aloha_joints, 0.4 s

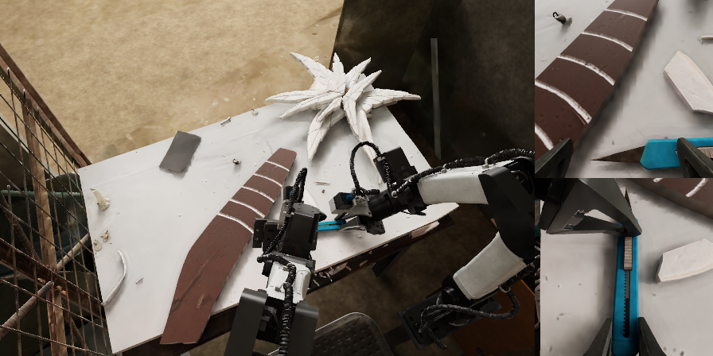R joints 1 95 34 -13 -43 -66, 267 -103 13, 20 69 -70, 96 -29 -1, 23. L joints -38 91 34 9 -17 -6, 316 32 30, 68 -17 -71, -37 -92 -15, 93. Camera 1 204 873, 45 -20 -87, -40 -92 0
[-0.669, 1.591, 0.589, 0.158, -0.301, -0.112, 0.99, 0.012, 1.651, 0.585, -0.220, -0.758, -1.153, 0.25]

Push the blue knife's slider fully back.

[-0.791, 1.641, 0.657, 0.082, -0.326, -0.219, 1.00, 0.017, 1.647, 0.585, -0.228, -0.755, -1.159, 0.00]
